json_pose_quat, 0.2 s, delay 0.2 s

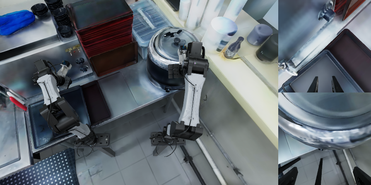R 274 -269 324, 50 1 -87, 3 -100 0, 95. L 322 367 177, 47 -10 -88, -33 -94 -7, 24. Camera -188 -48 992, 46 -1 -89, -3 -100 0
{"right": {"position": [0.274, -0.269, 0.324], "rotation": [0.001, -0.966, -0.015, -0.259], "gripper": 0.095}, "left": {"position": [0.322, 0.367, 0.177], "rotation": [0.008, 0.953, -0.172, 0.248], "gripper": 0.024}}

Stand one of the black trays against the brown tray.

{"left": {"position": [0.240, 0.432, 0.133], "rotation": [0.172, 0.967, -0.024, 0.186]}}
